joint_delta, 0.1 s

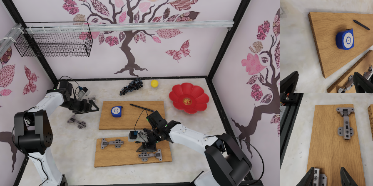R joints 36 86 47 -26 -36 -48, 197 -36 91, -8 68 -73, 100 7 -4, 44. L joints 3 114 86 -50 38 10, 418 229 100, 20 -59 -78, -24 -80 55, 91. Camera -115 -47 891, 63 -1 -77, -2 -100 -1

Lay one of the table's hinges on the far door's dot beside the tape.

R524535547521527529501 L514514526448429390497
